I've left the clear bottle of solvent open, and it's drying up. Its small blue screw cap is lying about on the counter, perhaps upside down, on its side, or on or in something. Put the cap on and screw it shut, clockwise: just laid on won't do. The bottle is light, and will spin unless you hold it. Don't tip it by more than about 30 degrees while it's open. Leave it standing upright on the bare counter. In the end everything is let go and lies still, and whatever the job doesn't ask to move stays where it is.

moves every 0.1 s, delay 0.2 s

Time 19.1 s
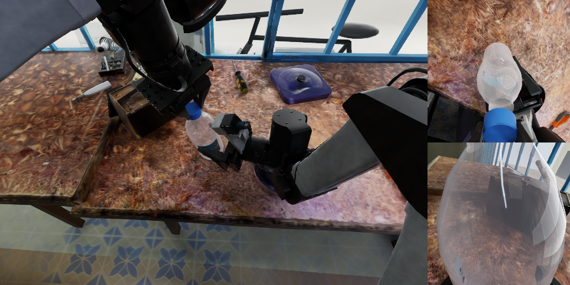C554 R497603327411516542537475589066 L492575320521596519572472564029

R502500498
hold
hold
hold
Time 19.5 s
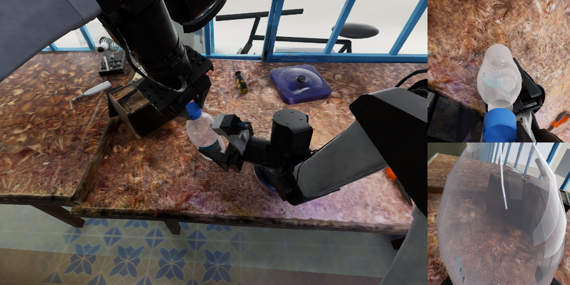C554 R498603327411518543538475589066 L492575320521596519572472564029

hold
L500501503499499501504
L500502505
L499507503498499502490
L496518499495499505490
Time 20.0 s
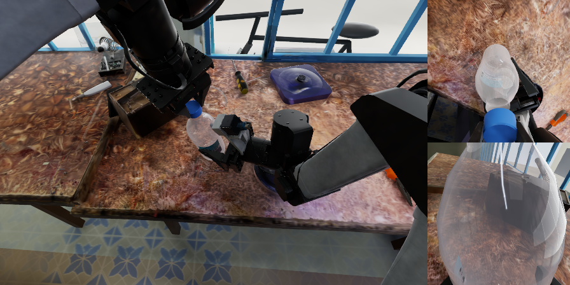C554 R498603327411518543538475589066 L493572321525594522571467563029

L496524499494499505490
L498527500495499505490
L499527501496499504490
L501519504
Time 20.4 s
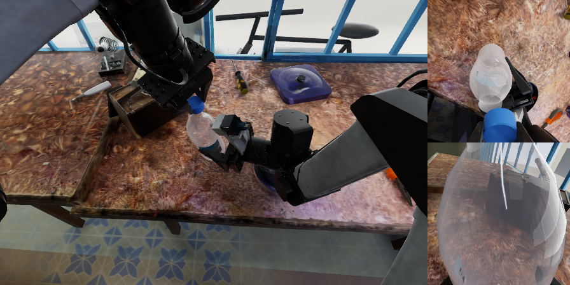C554 R498603327411518543538475589066 L493576321522596519571472564029

L503512504500500500504
L503513503
L503514503499500500490
L503515503
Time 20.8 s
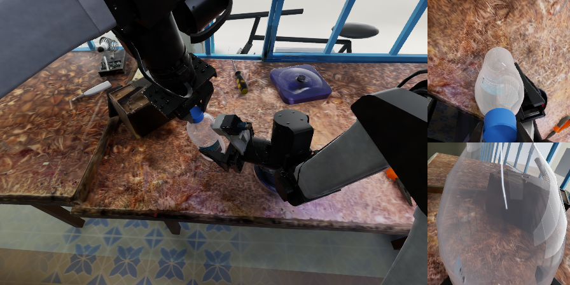C554 R498603327411518543538475589066 L493579321520596518571473565029

L503516503
L503517504498500501504
L503518504502517505490
L503519504505535509493
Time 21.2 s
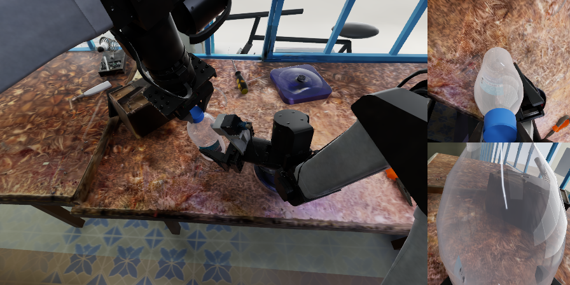C554 R498603327411518543538475589066 L493579321521596519571472564029

L503519504509550512493
L503520504510559514493
L504521504511563515490
L504522505512565515490
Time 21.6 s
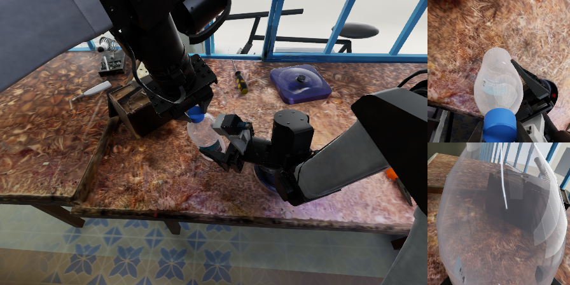C554 R498603327411518543538475589066 L493579322521596519591474533029

L504523505512566516490
L504523505512566516490
L504522504512566516490
L504522505512566515490
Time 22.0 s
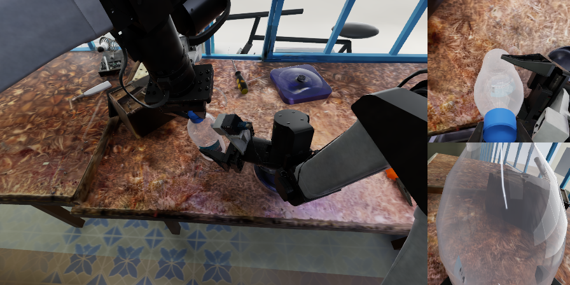C554 R498603327411518543538475589066 L493580323520596519595486472029

L505522505512566515490
L505521505513566515490
L505523505513567515490
L505522505512567515490
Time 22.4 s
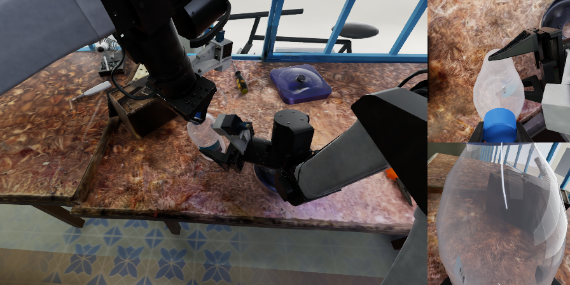C554 R498603327411518543538475589066 L494580324519596519562503422029

L505521505512567516490
L505521504512567516490
L506522504512567516490
L506523504512568516490
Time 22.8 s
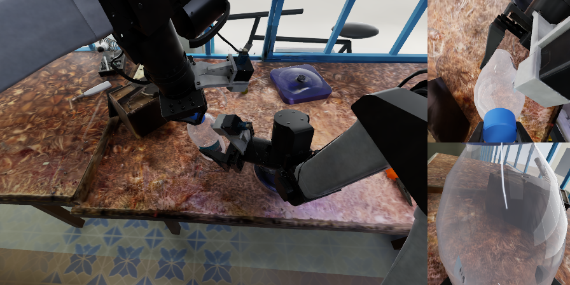C554 R498603327411518543538475589066 L495580323519596520505520402029

L500500500500500500490
R497500496499497501500 L500500500500500500490
R497500495499497501500 L500501500499495499504
R497500496498497501500
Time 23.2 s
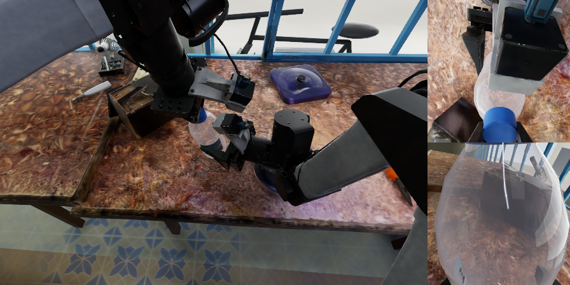C554 R499603328413518545540473588066 L496580324520596521479525405029

R497500496498497501500
R497500496 L500501501501502501490
R498500497 L500501501501505501490
R498500497 L500501501502508502504
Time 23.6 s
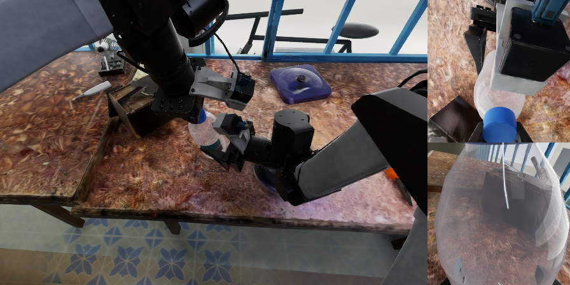C554 R498603328413518545540474588066 L496580324520596521479525405029

R498500498 L501501501503511503500
R498500498 L501501501503511503517
R499500498 L501501501503510502517
L501501501502507501512
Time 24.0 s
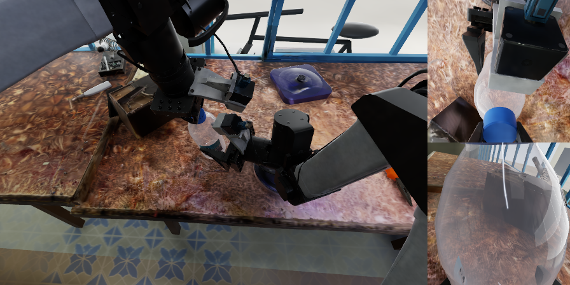C554 R498603327411518543538475589066 L495580324520596521474525407034

R503500507502504499500 L501501501502504501500
R504500508503505499500 L499495500503503498500
R504500508502505499500 L498489498505502496500
R503500507502505499500 L491476491510501491500
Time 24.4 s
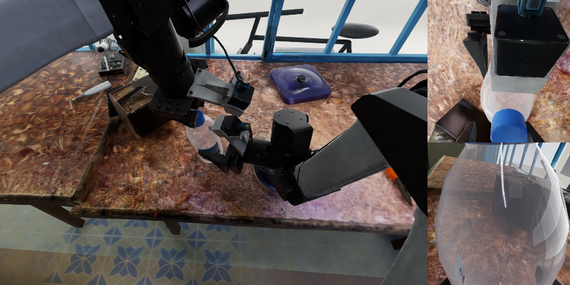C554 R497603325410518539535477591066 L496581324520596521469526409045

R503500507502505499500 L487461486514501486500
R504500507501504500500 L483452483517501483500
R506500509499505501500 L484449483518501481500
R507501508497503503500 L490462489515501485500
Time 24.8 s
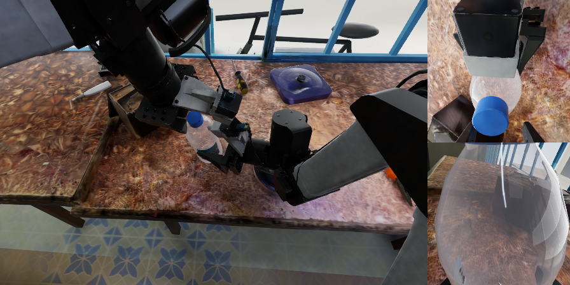C554 R496603325410518539535476591066 L489575318526592528470535411045

R508501508495502505500 L497477495511501489500
R509501509494502507500 L504490502506500493500
R509501509492502508500 L505499504503500497500
R508502508492501509500 L504499503
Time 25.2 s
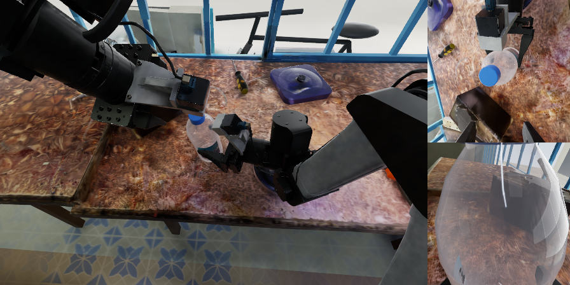C554 R497604327410516541538480591066 L485565314538584539475550417045

R508502508491500509500 L503499502
R507501507491500509500 L503499501
R507501506491500509500 L503499501
R506501505493500507500 L502500501
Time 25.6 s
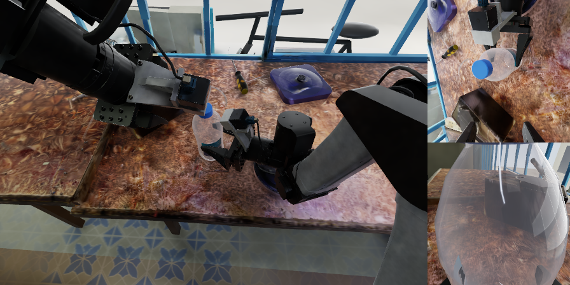C554 R499604329409511541540491591066 L486564315538583540476551417045

R505501504494499506500
R504500502496499504529
R503500501498499502529
R502500500499499501518
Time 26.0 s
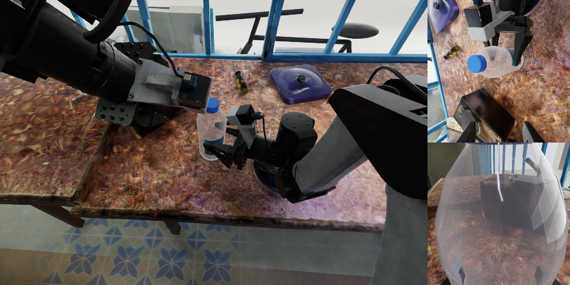C554 R501604330409508541541499591076 L486564315539583540476551418045

R502501500
R503501500
R503501499
R511497495
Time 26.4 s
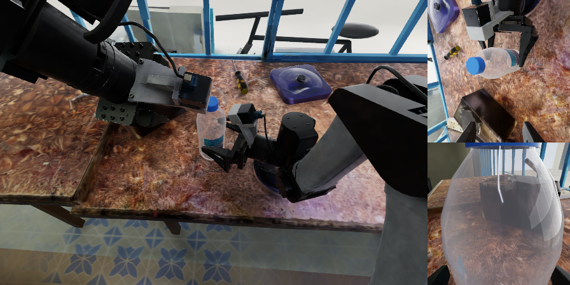C554 R501604330409508540540499591093 L486564315539583540476551418045

R519494491
R531488485
R538480480
R531478480
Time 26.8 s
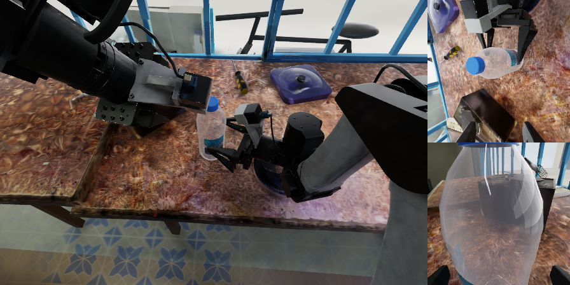C554 R507604329409509541542502591093 L486564315539583540476551418045

R522483482502497500500
R508494485499496500500
R501500487498497499500
R498500491
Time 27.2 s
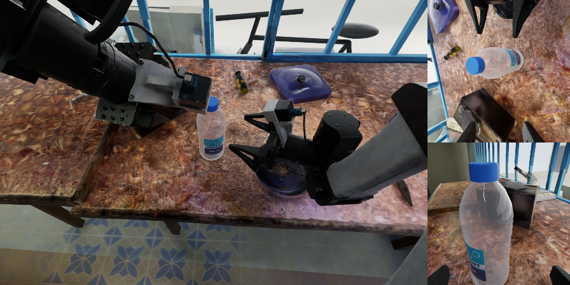C554 R517598326410506542543500591093 L486564315539583540476551418045

R499499492
R499498494
R499498494
R499498495
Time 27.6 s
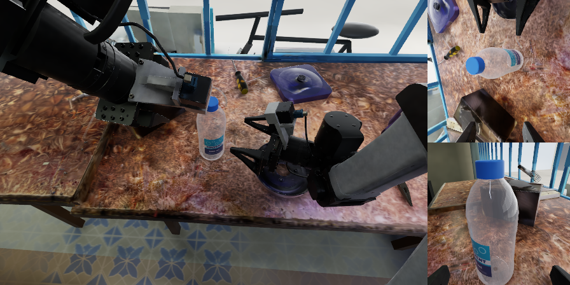C554 R516598325409507541541501591093 L486564315539583540476551418045

R499500497
R500501499
hold
hold
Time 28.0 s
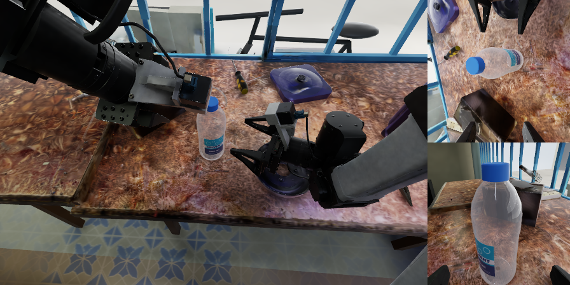C554 R516598324409508541541500591093 L486564315539583540476551418045

hold
hold
hold
hold
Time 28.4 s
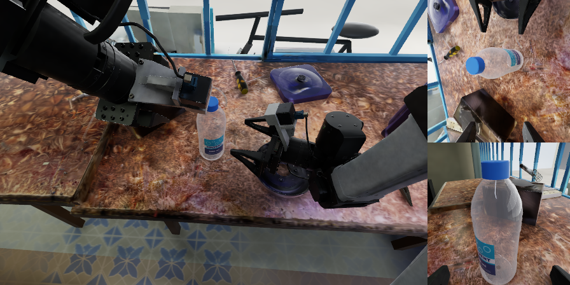C554 R516598324409508541541501591093 L486564315539583540476551418045

hold
hold
hold
hold
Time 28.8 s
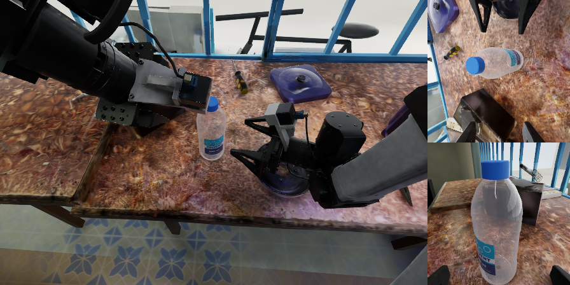C554 R516598324409508541541501591093 L486564315539583540476551418045

hold
hold
hold
hold
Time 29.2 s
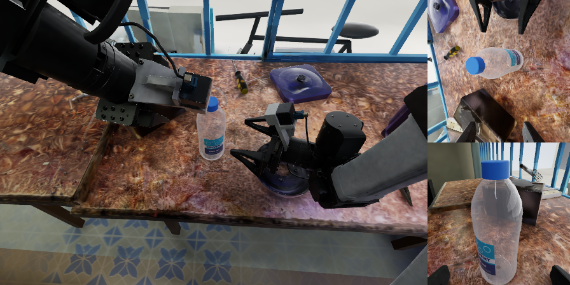C554 R516598324409508541541501591093 L486564315539583540476551418045

done
